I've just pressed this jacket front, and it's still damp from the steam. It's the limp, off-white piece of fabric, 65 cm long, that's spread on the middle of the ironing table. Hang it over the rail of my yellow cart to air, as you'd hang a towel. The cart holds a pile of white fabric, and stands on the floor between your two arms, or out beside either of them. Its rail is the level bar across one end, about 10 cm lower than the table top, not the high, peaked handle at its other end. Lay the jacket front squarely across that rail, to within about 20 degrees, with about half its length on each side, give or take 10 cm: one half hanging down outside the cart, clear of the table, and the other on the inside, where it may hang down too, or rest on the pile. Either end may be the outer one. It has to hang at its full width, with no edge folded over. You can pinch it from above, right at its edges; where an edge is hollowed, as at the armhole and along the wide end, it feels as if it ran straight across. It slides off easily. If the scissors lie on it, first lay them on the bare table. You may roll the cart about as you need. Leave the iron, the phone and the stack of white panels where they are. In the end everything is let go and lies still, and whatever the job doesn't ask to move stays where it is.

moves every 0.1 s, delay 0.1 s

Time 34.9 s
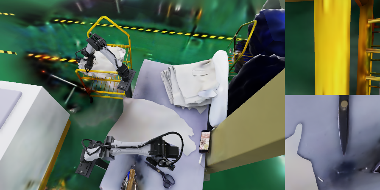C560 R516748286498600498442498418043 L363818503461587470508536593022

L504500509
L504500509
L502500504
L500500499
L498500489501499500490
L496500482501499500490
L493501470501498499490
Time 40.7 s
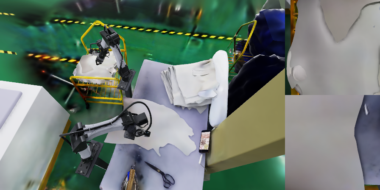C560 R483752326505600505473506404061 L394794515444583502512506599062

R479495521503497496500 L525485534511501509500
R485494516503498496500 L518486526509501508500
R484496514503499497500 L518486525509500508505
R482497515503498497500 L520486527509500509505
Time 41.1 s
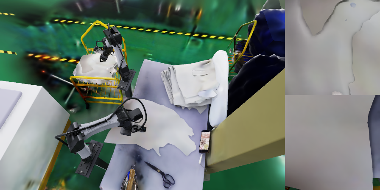C560 R477753332505600506478507403061 L402792524440579510515499599064

R477498518503498497500 L526485533510501509500
R483496515503499497500 L519486526509500508500
R483497514504499498500 L518486525509500508500
R481498515504499498500 L520486527510500508500
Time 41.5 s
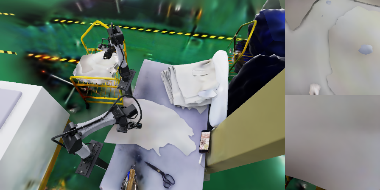C560 R471754338505600507482508402061 L410790533436574518519492598067

R476499517504498499500 L526486532511501509500
R482497513504499498500 L519489525509500507500
R482498513504500498500 L518490525508500507500
R480499515504499498500 L520490528509500508500
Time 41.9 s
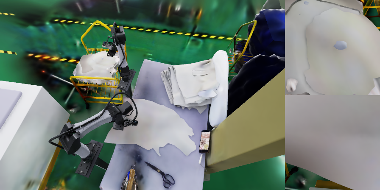C560 R464756342505600509485509402061 L418787540432569527522484596067

R476500517504498499500 L526489536510501509500
R483498513503500499500 L519490530508500507500
R483498513503500499500 L518489531509500507500
R480499515504500499500 L520488534510500508500
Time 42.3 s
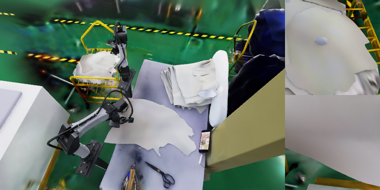C560 R457757347504599510488510401061 L426785548430563533526479594067

R476500517504499499500 L527488539511502509500
R482498512504500499500 L521490531509501507500
R482498513504500499500 L520490529509500507500
R480499515504499499500 L521490533509500507500
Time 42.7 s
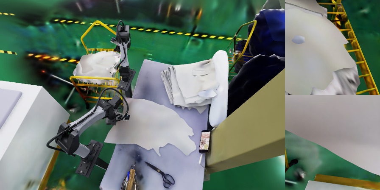C560 R450759352503599511491511401061 L434783556428556541530472591067

R475500518504498499500 L527490539510501508500
R483499512504500500500 L520491530508501507500
R481500513504500500500 L517493530508501507500
R477501516504499500500 L517495535507500507500
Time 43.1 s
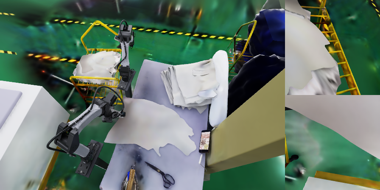C560 R444760357502599513494513401061 L441781565426548547534466588067

R474501517504498500500 L519497538507501506500
R473503518503499500500 L516500541506501505500
R472504519503499501500 L510503543504501505500
R475505517 L507504540503500504500
